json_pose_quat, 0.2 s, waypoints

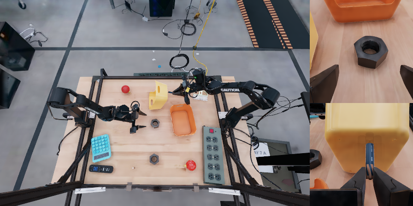R 170 -112 135, -3 89 -45, 100 2 -1, 9. L 9 78 60, -1 -85 -52, -100 2 -1, 71. Camera -254 1 924, 41 1 -91, 1 -100 -1
{"right": {"position": [0.170, -0.112, 0.135], "rotation": [0.378, -0.597, -0.607, -0.362], "gripper": 0.009}, "left": {"position": [0.009, 0.078, 0.060], "rotation": [0.346, 0.611, -0.623, 0.344], "gripper": 0.071}}

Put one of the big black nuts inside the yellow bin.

{"right": {"position": [0.169, -0.113, 0.135], "rotation": [0.381, -0.597, -0.606, -0.361], "gripper": 0.000}, "left": {"position": [0.006, 0.078, 0.057], "rotation": [0.346, 0.611, -0.625, 0.341], "gripper": 0.072}}
